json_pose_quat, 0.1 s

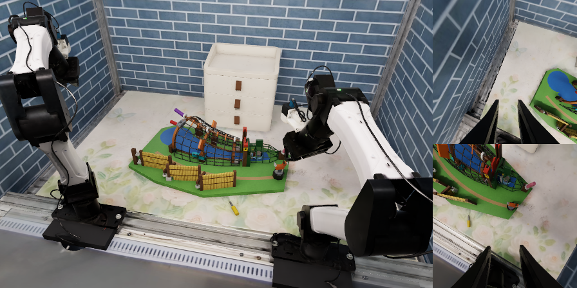R 169 -240 194, 38 23 -90, 55 -83 2, 45. L 261 446 288, 53 19 -82, 35 -94 1, 31. Camera -467 -153 704, 77 15 -62, 20 -98 0
{"right": {"position": [0.169, -0.240, 0.194], "rotation": [0.055, -0.933, -0.282, -0.218], "gripper": 0.045}, "left": {"position": [0.261, 0.446, 0.288], "rotation": [0.049, -0.940, -0.168, -0.293], "gripper": 0.031}}

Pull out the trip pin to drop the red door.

{"right": {"position": [0.168, -0.236, 0.203], "rotation": [0.070, -0.926, -0.291, -0.231]}}
